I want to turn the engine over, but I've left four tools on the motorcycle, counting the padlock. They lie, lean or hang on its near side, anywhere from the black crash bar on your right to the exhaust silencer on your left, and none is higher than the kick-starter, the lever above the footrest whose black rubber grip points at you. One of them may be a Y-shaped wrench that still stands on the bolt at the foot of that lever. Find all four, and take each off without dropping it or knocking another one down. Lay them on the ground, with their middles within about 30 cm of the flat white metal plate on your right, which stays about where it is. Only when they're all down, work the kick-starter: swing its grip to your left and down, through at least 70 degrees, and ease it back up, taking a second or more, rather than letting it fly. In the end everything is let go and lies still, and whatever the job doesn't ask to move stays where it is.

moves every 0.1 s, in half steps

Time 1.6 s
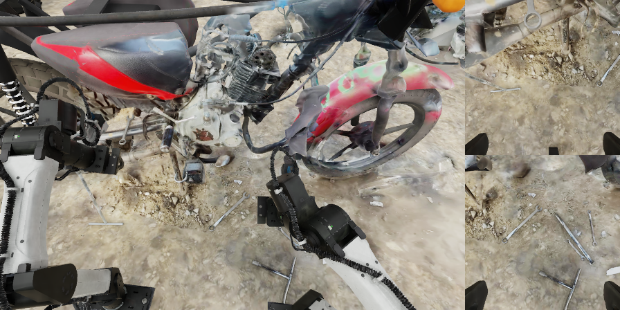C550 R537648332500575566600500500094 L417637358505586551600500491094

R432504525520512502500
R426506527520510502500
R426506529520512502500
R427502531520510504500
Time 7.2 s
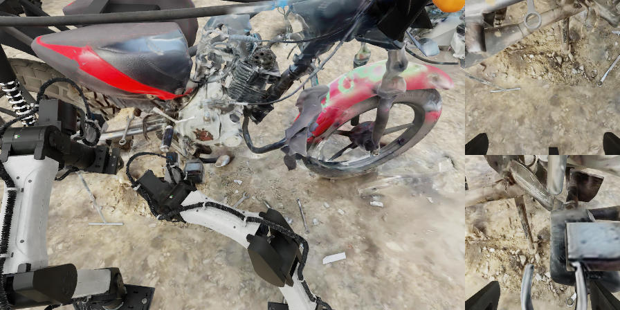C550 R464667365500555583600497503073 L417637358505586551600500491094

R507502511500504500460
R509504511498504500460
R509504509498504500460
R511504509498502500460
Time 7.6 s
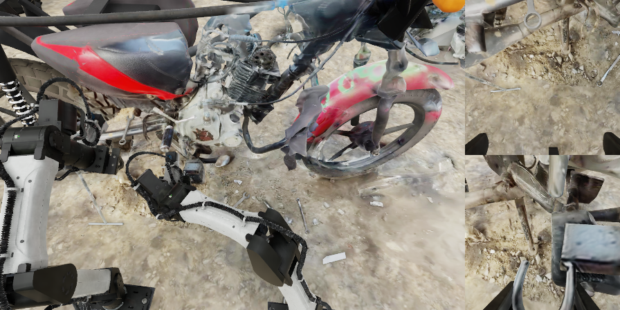C550 R463666365500555584600497502043 L417637358505586551600500491094

R511504507498502500460
R511504507498502500460
R511504507
R511504507
R510492501
R511480493500500504490
R518476478500498504490
R527472465500496504490
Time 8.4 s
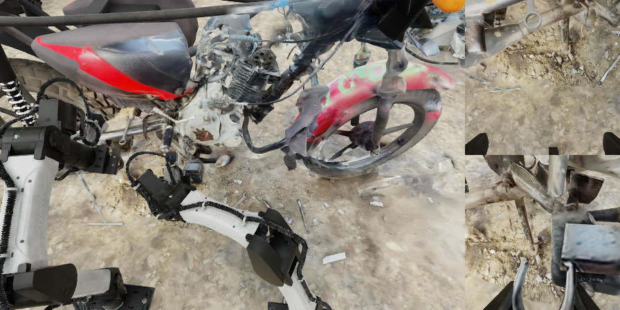C550 R464666365499555584600497503043 L417637358505586551600500491094

R537472448500494502490
R546474437498492500490
R545476427498490498490
R543482426496490498490
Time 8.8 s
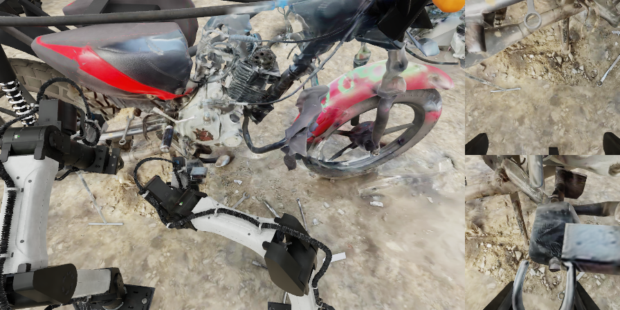C550 R470664358498555584600496505043 L417637358505586551600500491094

R533486441496492500490
R531490447496492498490
R531492451496492498490
R533494449496492496490
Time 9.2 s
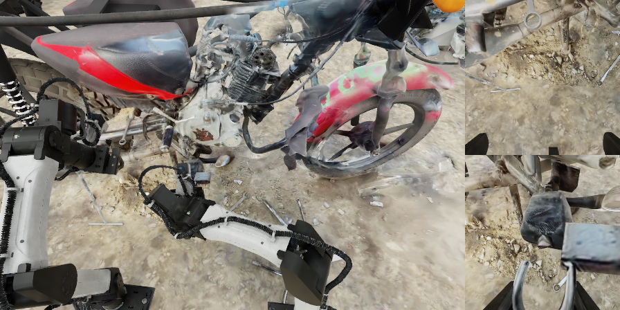C550 R474665352496556583599494508043 L417637358505586551600500491094

R527490451496494498490
R524480460
R525474467500496504490
R527474469
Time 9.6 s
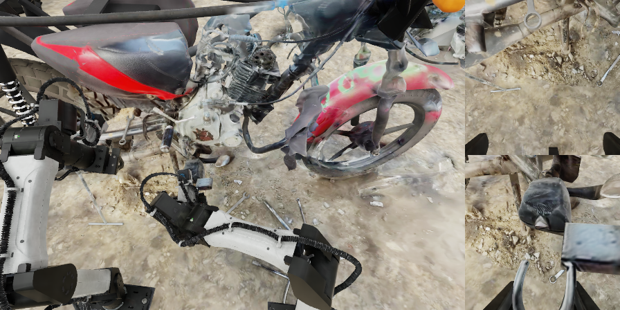C550 R476666348495557582599492511043 L417637358505586551600500491094

R527476469
R523476470500498504490
R519478472
R518478476
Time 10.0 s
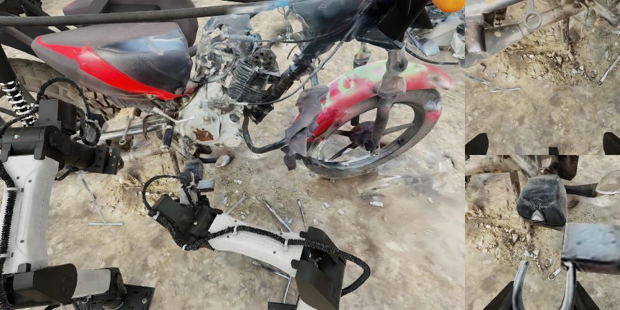C550 R477665346494557582599492513043 L417637358505586551600500491094

R518478480
R518480482
R519478484
R517480484
R517478484
R517478484
R517480484
R517478484
R517478484
R517478484
R517478484
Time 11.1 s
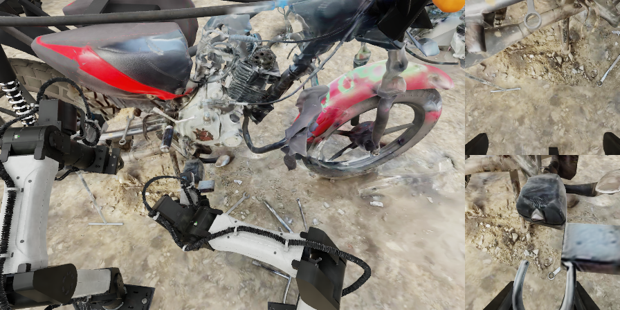C550 R478665346494558582599492513043 L417637358505586551600500491094

R517478484
R513480487
R509488491
R504500496
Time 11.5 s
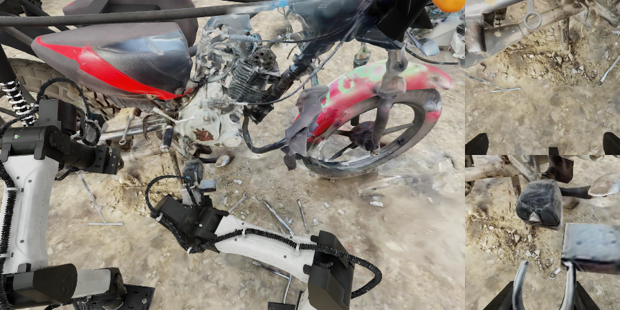C550 R479661344492557582599495513043 L417637358505586551600500491094

R504508498
R502508500
R502506500
R500504500
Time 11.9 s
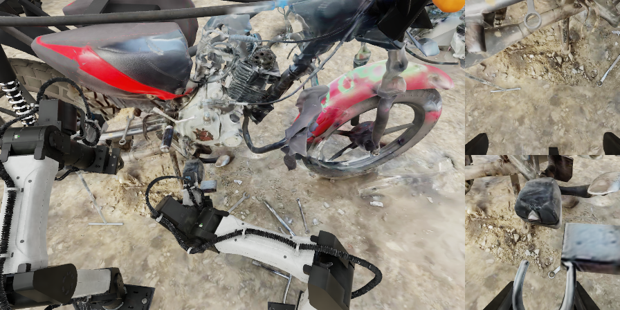C550 R479662344493557582599495513043 L417637358505586551600500491094

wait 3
R500504500
hold
R520516504
R539526506
R559536512
R562526520
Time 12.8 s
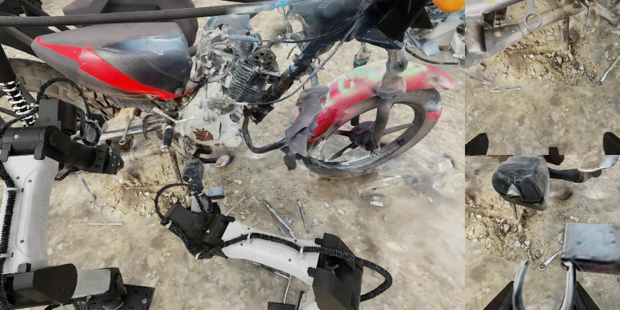C550 R487670342496560580599490512043 L417637358505586551600500491094

R559516529505500510490
R553514529505498510490
R549518529507496511490
R553524527507496509490
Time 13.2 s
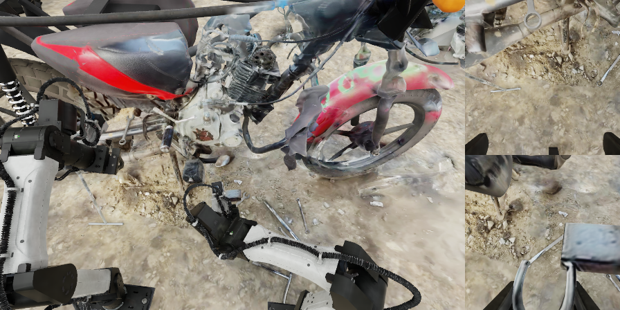C550 R499675344498561579599490510043 L417637358505586551600500491094

R529510525507496509490
R525506528507494511490
R529506529509494513490
R551520527507496511490
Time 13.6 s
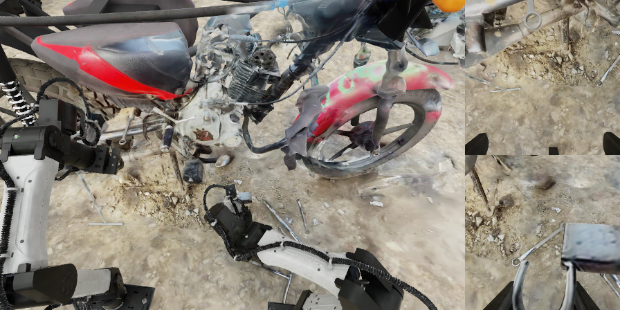C550 R510682345499562579599490509043 L417637358505586551600500491094

R533508525507496509490
R527506528509494511490
R527508530511492511490
R549518531511494511490
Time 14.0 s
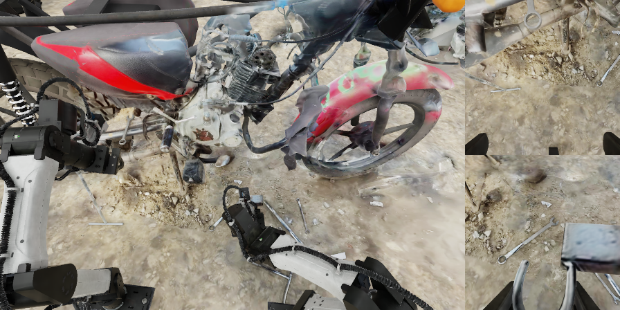C550 R520688346500563578599490508043 L417637358505586551600500491094

R529506527511494509490
R523502530513492511490
R525500534515490513490
R544510536513490513490
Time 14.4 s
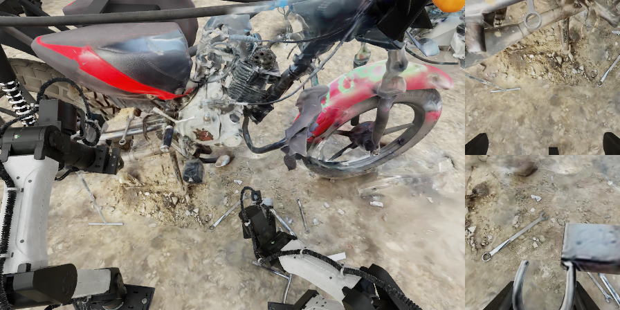C550 R530694347501564577599490506043 L417637358505586551600500491094

R529500533513492511490
R521496534515488511490
R524496538519486510490
R542506538519488510490
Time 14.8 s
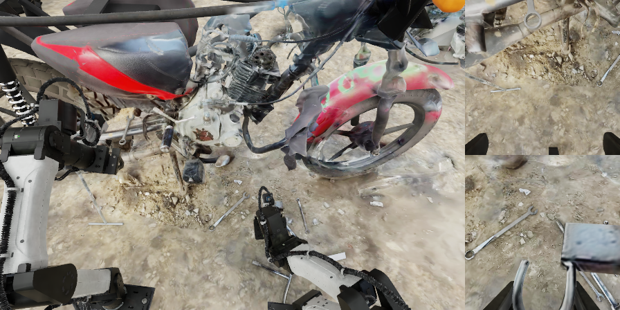C550 R540700348502565576599491505043 L417637358505586551600500491094

R527496534519490508490
R520494538519486508490
R524498544521486508490
R544512544519488508490
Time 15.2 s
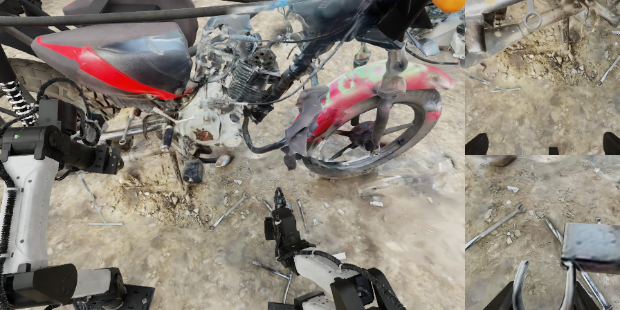C550 R549706349503565576600492503043 L417637358505586551600500491094

R529504535519488506490
R524496540521484506490
R529490547527482505490
R547500550525484506490
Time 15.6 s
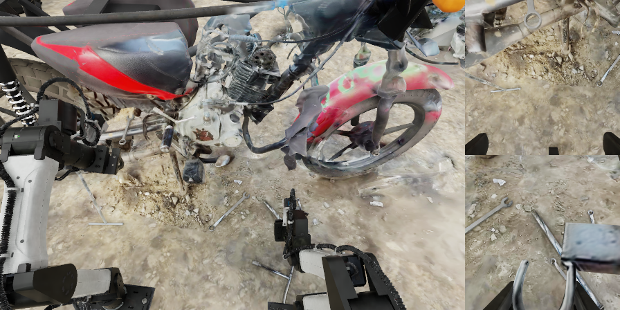C550 R558712350503566575600494501043 L417637358505586551600500491094

R532494539524486504490
R526490542526482502490
R531488547530480501490
R551500549528484501490
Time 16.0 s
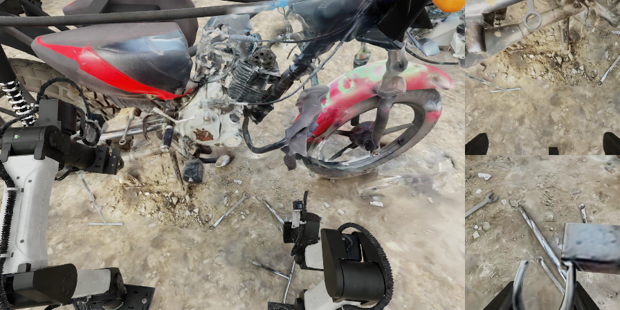C550 R565717351502566575600496501043 L417637358505586551600500491094

R536490545526486500490
R533482551530482497490
R542478560536480497490
R560490563534482497490
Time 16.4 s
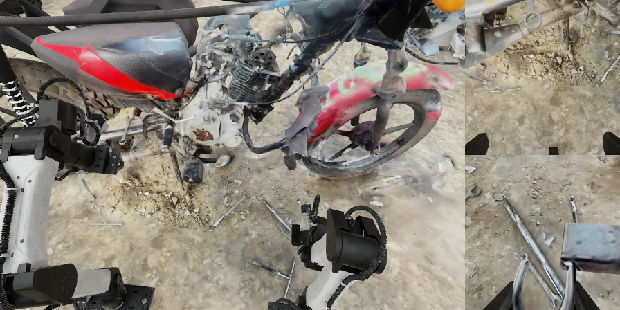C550 R575725351503567574600497499043 L417637358505586551600500491094

R548482556532484495490
R542478556533482493490
R546484558533480493490
R563500554530482495490
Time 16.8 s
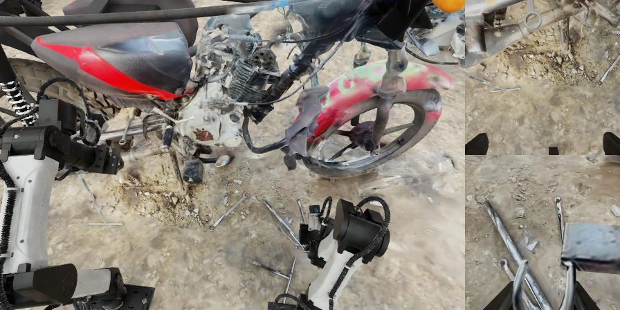C550 R584730354503565576600498498043 L417637358505586551600500491094

R551492545527484493490
R546492544527482493490
R546496544527480493490
R561510544527482493490
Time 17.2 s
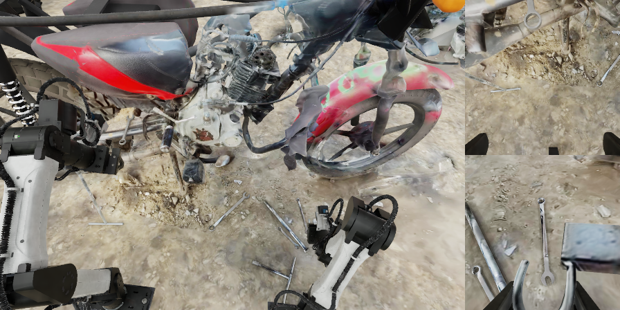C550 R594734357503563578600498498043 L417637358505586551600500491094

R550500535526486494490
R545502534526484494490
R547504534526482494490
R562516538526482494490
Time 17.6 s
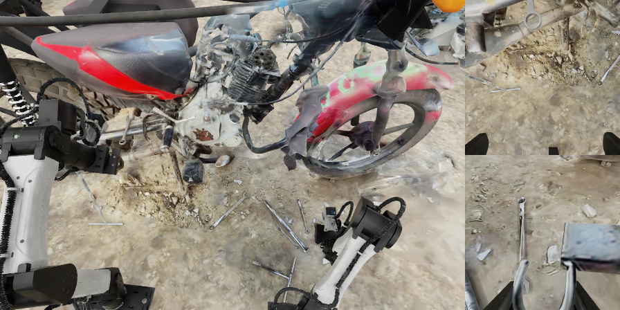C550 R603739359504561579600498497043 L417637358505586551600500491094

R549506527523484492490
R535520525520484494490
R518532520516482498490
R520544522514484501490
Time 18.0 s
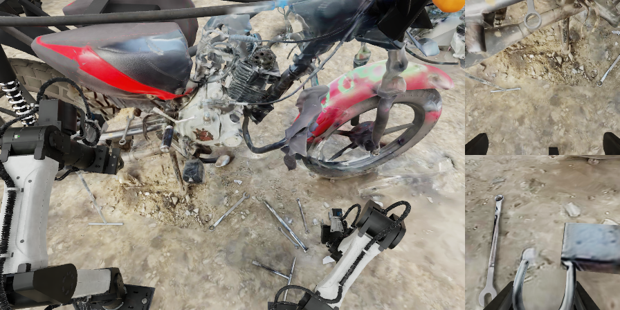C550 R611746361505559580600497496043 L417637358505586551600500491094

R520530516514486501490
R511522513514486501490
R501522512514486501490
R495526509512486503490
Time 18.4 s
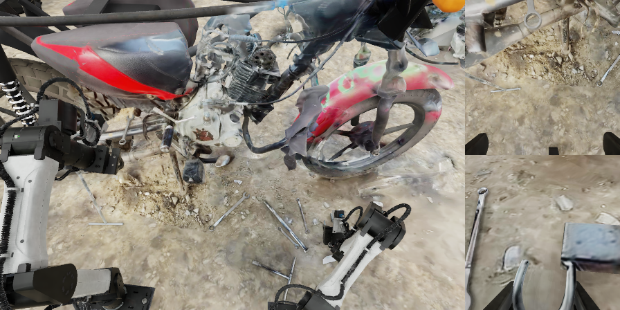C550 R615751362505559580600498495043 L417637358505586551600500491094

R493524507510486503490
R497514508512486501490
R499504510514486499490
R495508509514486501490
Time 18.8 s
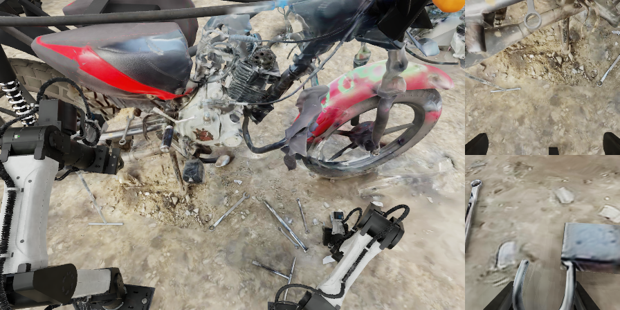C550 R615754363505560580600498495043 L417637358505586551600500491094

R490514505512486503490
R488516505512486503490
R489512507512486501490
R491504507512486501490
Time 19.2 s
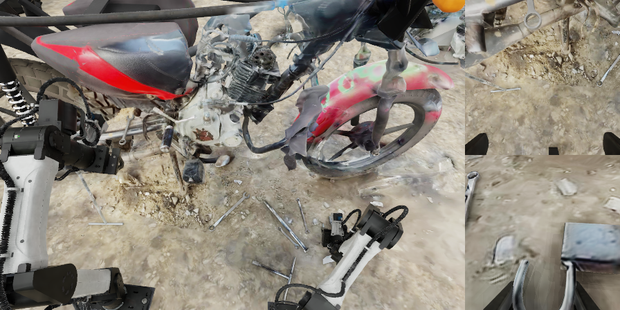C550 R615757362504561579600499496043 L417637358505586551600500491094

R493498509514488501490
R491496509514488501490
R491498507514486501490
R491498507514488501490
R491498507514488501490
R491496507514488501490
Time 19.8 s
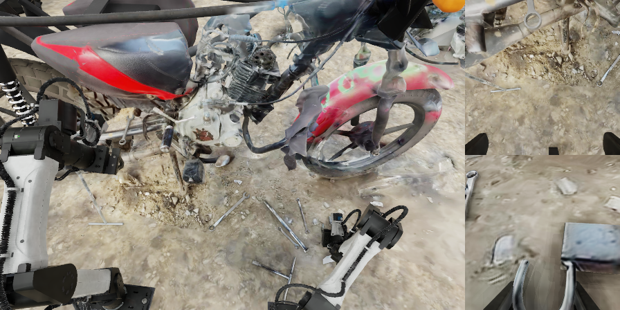C550 R615757362504561579600499496043 L417637358505586551600500491094

R491496507514488501490
R491494507514488501490
R491494507514488501490
R491494507514488501490
R491494507514488501490
R491496507514488501490
R493494509514488499490
R493492509512488499490
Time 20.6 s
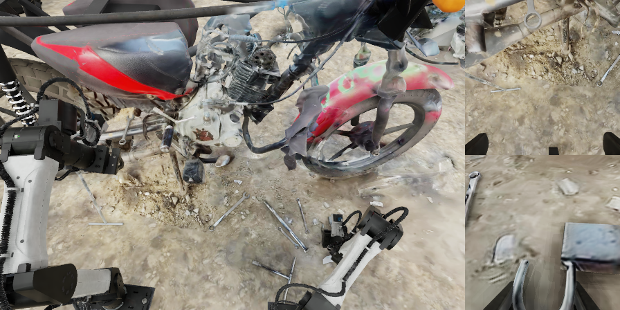C550 R615758362502559581600500497043 L417637358505586551600500491094

R493492509510490499490
R493492507508490499490
R493492507508492499490
R493492507508492499490
R493492507508492499490
R493492507508492499490
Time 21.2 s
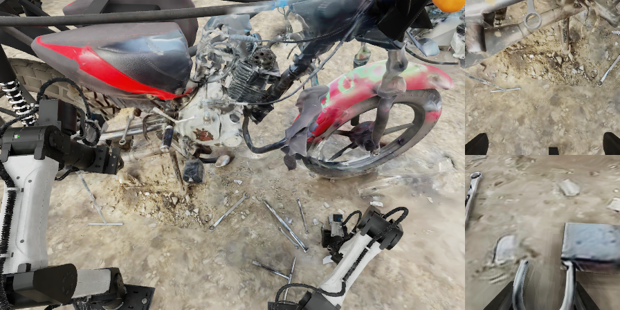C550 R615758362502559581600500498043 L417637358505586551600500491094

R493492507508492499490
R495494507508492499490
R496494504506494497490
R500494504506496497490
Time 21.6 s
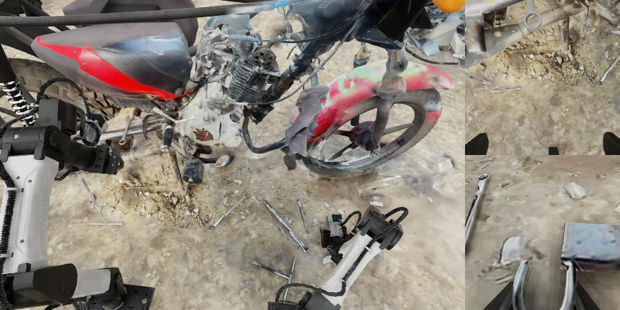C550 R614757363499557582600501501043 L417637358505586551600500491094

R502494504
R502494504
R502496502
R502496502
R502500502
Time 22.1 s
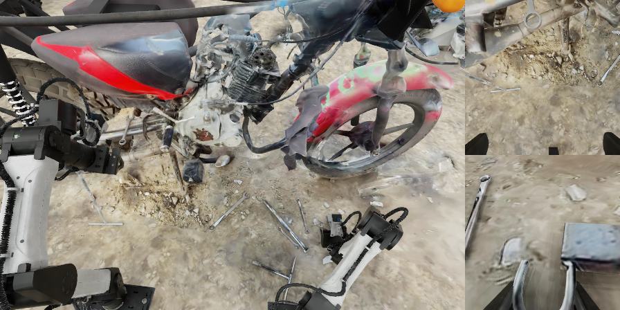C550 R614757363499556583600500501043 L417637358505586550600500491094

R502502502
R502502502502500500526
R504500502502500500526
R504496504502500498524
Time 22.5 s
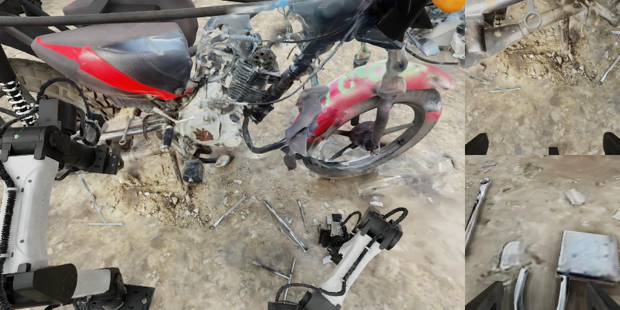C550 R614757364499555584600499502067 L417637358505586550600500491094

R500504496
R497510492494502505500
R495512490494502505500
R495512490494502505500
R494490482494504505500
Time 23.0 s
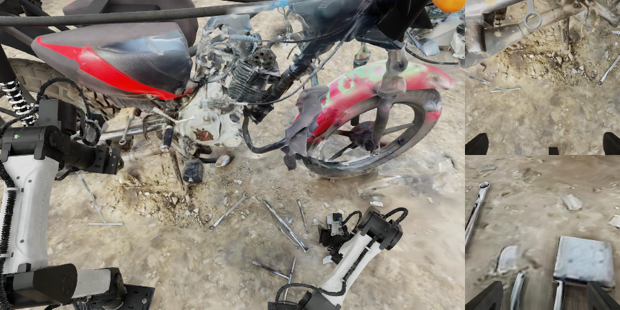C550 R615756365499553585600497502068 L417637358505586550600500491094

R496468476496506502500
R494430462498508500500
R500388462504510496500
R485366471506510497500
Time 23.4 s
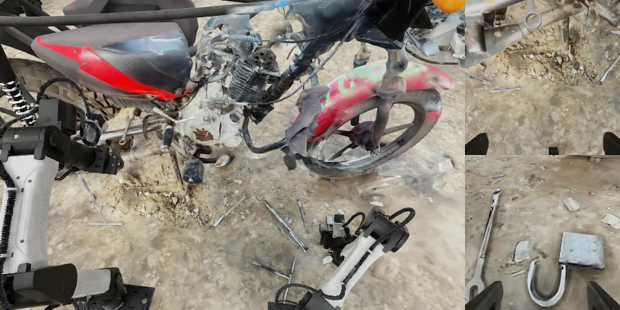C550 R613749359501554584600498500068 L417637358505586550600500491094

R462368476504510504500
R422392481498508516500
R396416484493508527500
R380434487489508533500
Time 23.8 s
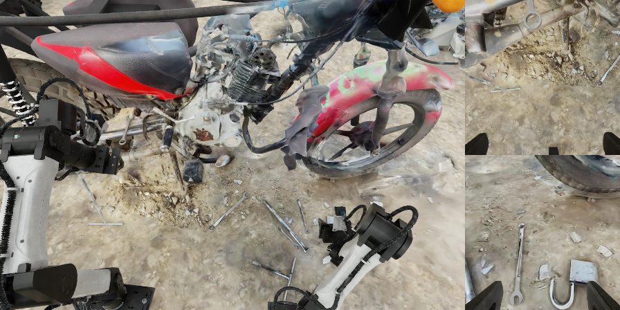C550 R602724358500547588600497501068 L417637358505586550600500491094

R379446479484512538500
R385452471482516540500
R387454469482518542500
R388458466480520542500
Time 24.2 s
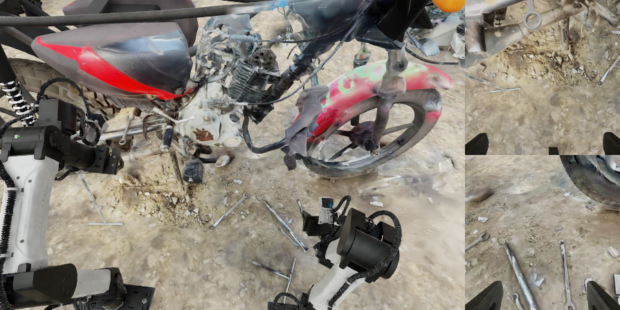C550 R582709359492544589599509504068 L417637358505586550600500491094

R388464464478522542500
R392468462476522542500
R398474460476524540500
R404482459472526541500
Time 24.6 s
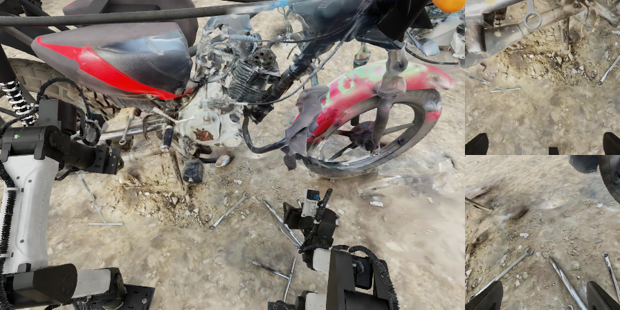C550 R560693358482539590597525508068 L417637358505586550600500491094

R410488460472526539500
R416486466471526535500
R423476475475528533500
R427456489481528530500
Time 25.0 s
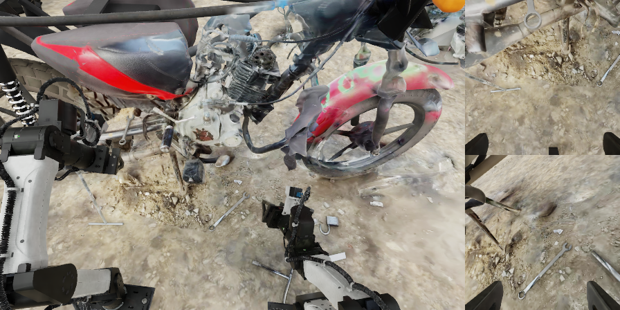C550 R539685355474540588591541508068 L417637358505586550600500491094

R429444497485528528500
R432438502487528527492
R434436504486528525492
R437434510488526525487
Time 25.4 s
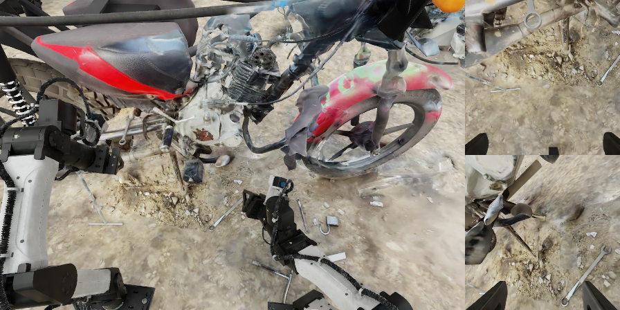C550 R521671356468536588583555508059 L417637358505586550600500491094

R437438516486524523491
R440438522488522523492
R438432524488520523500
R440428528488516521500
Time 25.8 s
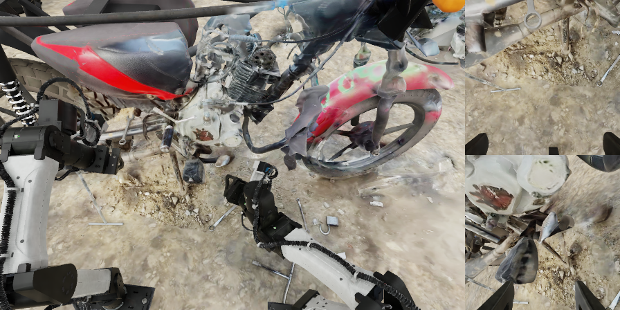C550 R506656361464532588574566506049 L417637358505586550600500491094

R441424532488514521500
R443424538488512519500
R442426540486510519500
R444428544484508518500
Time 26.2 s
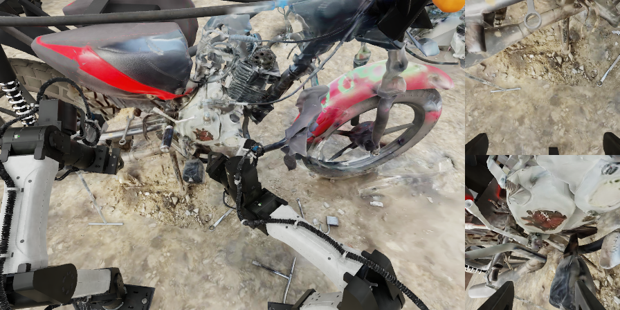C550 R493638369460526588564576507049 L417637358505586550600500491094

R446428543484506518500
R450436541481502516500
R451446537481500514500
R462470524481500510500
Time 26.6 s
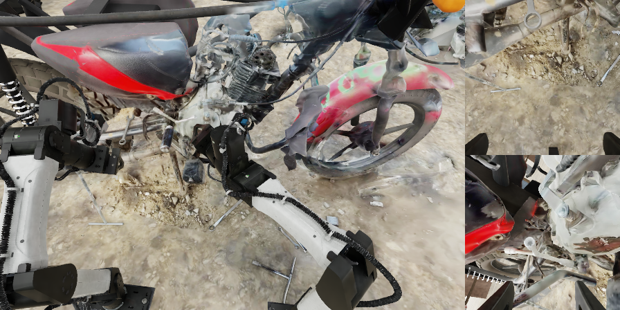C550 R483622378456521587554584507049 L417637358505586550600500491094

R473492517480500506500
R490516503480502500500
R498526498482504498500
R506530495484506496500
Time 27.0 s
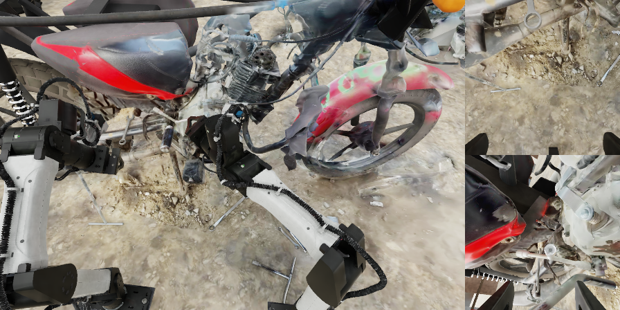C550 R480619380454522586551586506049 L417637358505586550600500491094

R508526495487506495500
R508522495487506495500
R508522497489506495500
R508522497489506495500
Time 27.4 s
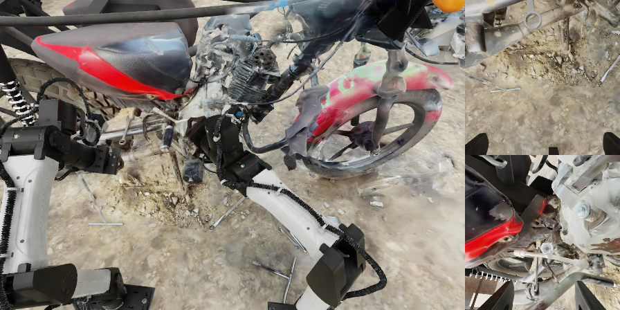C550 R480620379454523586552585505049 L417637358505586550600500491094

R508520497489506495500
R506520495489506495500
R506520495489506495500
R508518497490506497500
R508518497490506497500
R508518497490506497500
R506518495490506497500
R506518497489508495500
R508516497491508495500
R506516497494506497500
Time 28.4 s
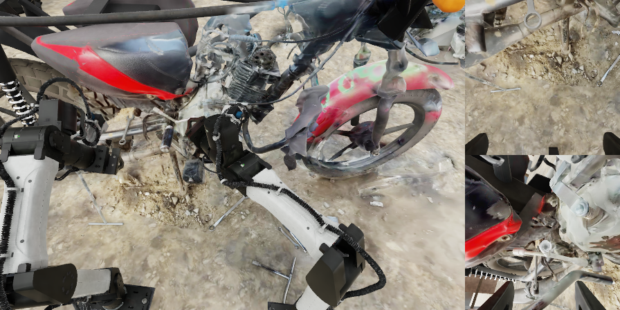C550 R480620379453524585552586504049 L417637358505586550600500491094

R508516497494506497500
R506516497494506497500
R506516497494506497500
R506516497494506497500
R506516497494506497500
R506516497494506497500
R508514497494506497500
R506512497496504496500
